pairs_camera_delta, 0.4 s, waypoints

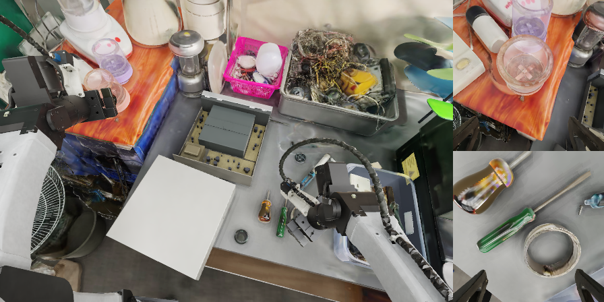R 210 189 626, -9 37 93, 78 -55 29, 93. L -330 -121 574, -11 -35 93, 98 -17 6, 93. Camera 699, 1 -51 -86

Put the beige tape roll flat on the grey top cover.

R: position x=-5 y=+5 z=+3 rotation rx=-1.8 ry=-1.4 rz=+0.3 | L: position x=-6 y=-20 z=-6 rotation rx=+4.8 ry=-2.8 rz=-1.4
